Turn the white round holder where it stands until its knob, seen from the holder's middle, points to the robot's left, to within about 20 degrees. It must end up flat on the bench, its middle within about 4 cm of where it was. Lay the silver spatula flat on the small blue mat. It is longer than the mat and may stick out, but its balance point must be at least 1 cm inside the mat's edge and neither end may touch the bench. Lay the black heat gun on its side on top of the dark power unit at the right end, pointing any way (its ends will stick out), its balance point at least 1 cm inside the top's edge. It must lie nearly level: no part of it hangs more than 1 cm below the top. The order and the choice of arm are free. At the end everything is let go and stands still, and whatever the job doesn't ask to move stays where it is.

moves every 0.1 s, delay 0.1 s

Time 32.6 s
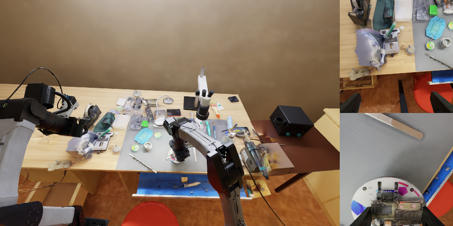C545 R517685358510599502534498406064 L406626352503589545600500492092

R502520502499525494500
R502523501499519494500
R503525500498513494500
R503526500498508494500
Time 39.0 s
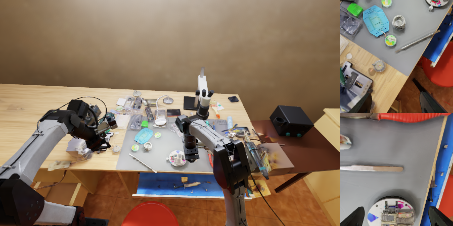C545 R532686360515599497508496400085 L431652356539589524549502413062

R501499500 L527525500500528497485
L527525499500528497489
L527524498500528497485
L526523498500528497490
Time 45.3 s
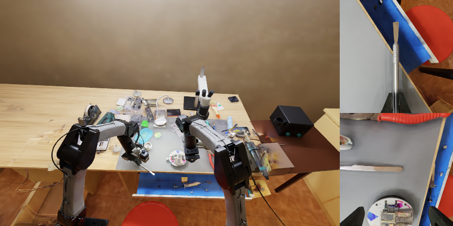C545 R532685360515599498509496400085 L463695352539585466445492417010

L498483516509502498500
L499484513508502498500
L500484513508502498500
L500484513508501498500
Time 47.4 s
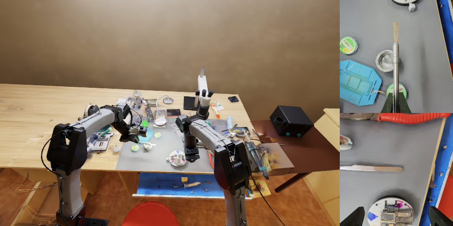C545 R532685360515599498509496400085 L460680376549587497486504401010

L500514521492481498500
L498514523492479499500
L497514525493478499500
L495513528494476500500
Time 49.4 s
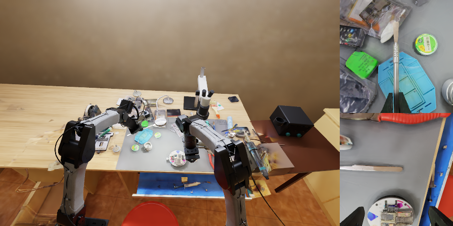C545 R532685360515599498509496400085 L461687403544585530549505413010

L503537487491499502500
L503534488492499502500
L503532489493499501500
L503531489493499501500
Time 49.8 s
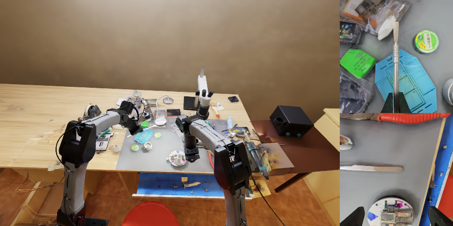C545 R532685360515599498509496400085 L461689403544585529549504413010

L503530488492499501500
L503529489492499501500
L503525490494500501500
L502516494496500501500
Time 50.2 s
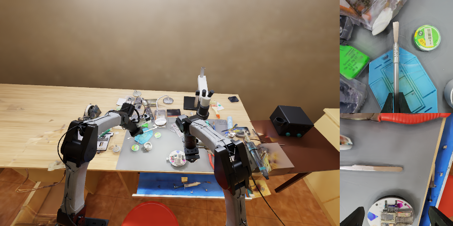C545 R532685360515599498509496400085 L461694401543587525549501413010

L501505498
L501503499
L501503499
L501503499
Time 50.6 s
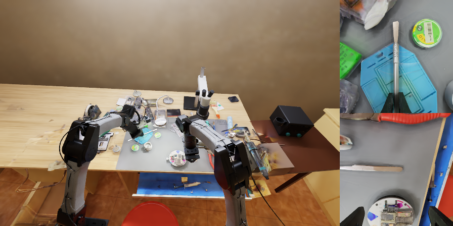C545 R532685360515599498509496400085 L461696400543587524550499413010

L501503499
L500503499
L501503500
L501502500
L500502500
L500502500
L500502500
L500502500
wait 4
L500500500500500500521
L500499500500500500521
L499499502501500501512
L496499504
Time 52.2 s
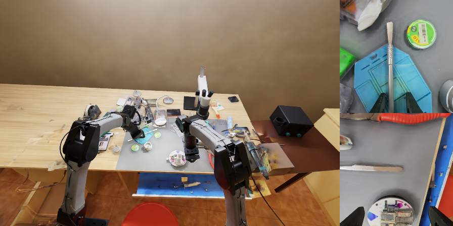C545 R532685360515599498509496400085 L463696399543587522549497413029

L495495504
L494491503
L491482501
L488473500
L480461497
L474450494504499499500
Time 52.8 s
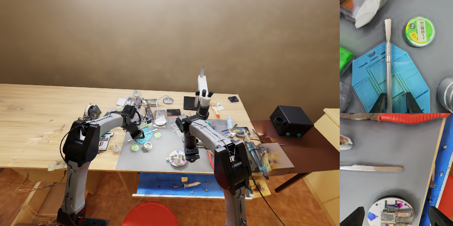C545 R532685360515599498509496400085 L462696397542589519548496413029

L478451499507499498500
L484454508510499497500
L491461507509499497500
L494467505508500497500
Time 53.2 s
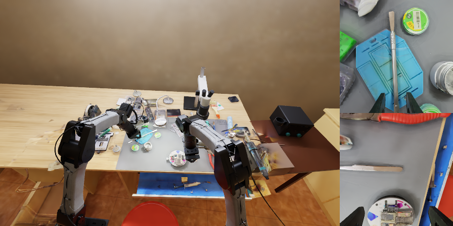C545 R532685360515599498509496400085 L458692395540590517549494413029

L494467505508500497500
L494467505508500497500
L494469504507499497500
L496476503506500498500
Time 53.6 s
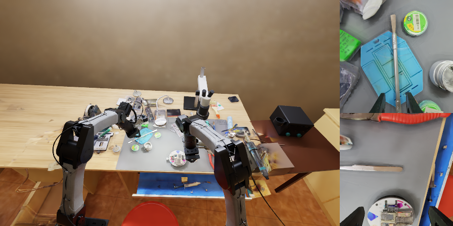C545 R532685360515599498509496400085 L456687396541589521549498413029

L500486501503500498500
L502496499
L501501499
hold
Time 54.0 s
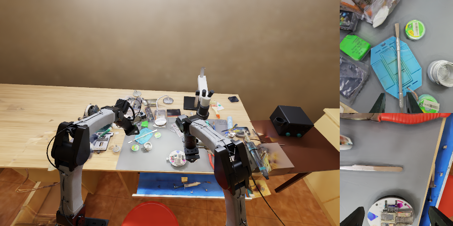C545 R532685360515599498509496400085 L456684396542588523549499413029

hold
hold
hold
hold
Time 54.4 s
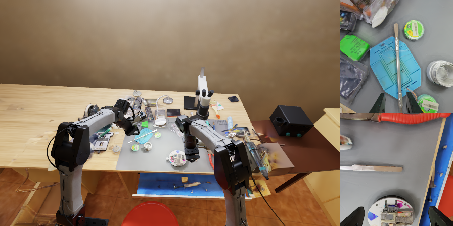C545 R532685360515599498509496400085 L456684396542588523549499413029

hold
hold
hold
hold
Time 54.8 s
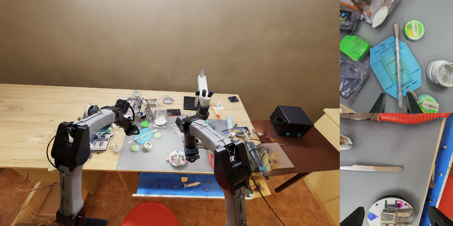C545 R532685360515599498509496400085 L456684396542588523549499413029

hold
hold
hold
hold
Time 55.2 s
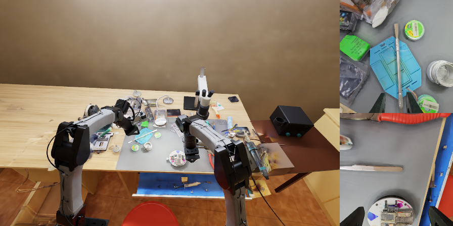C545 R532685360515599498509496400085 L456684396542588523549499413029

hold
hold
hold
hold
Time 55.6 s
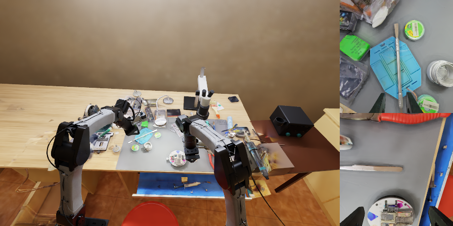C545 R532685360515599498509496400085 L456684396542588523549499413029

done
